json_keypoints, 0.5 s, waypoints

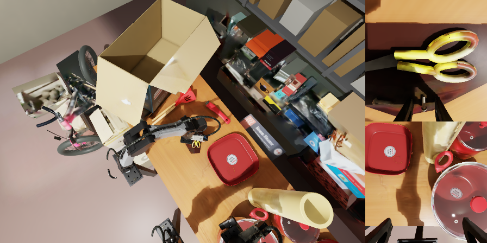R 279 -281 304, 47 -1 -89, -1 -100 1, 93. L 375 160 15, 2 -1 -100, -72 -69 -1, 30. Camera 207 -24 1032, 19 27 -94, 81 -58 0
{"right": {"points": [223.3, -279.3, 410.2, 279.7, -224.4, 303.3, 278.6, -337.6, 304.6]}, "left": {"points": [372.2, 160.3, 135.2, 357.0, 142.1, 14.9, 393.2, 176.9, 15.5]}}

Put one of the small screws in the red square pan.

{"left": {"points": [369.3, 158.4, 141.8, 360.4, 150.7, 21.9, 374.7, 164.7, 21.7]}}
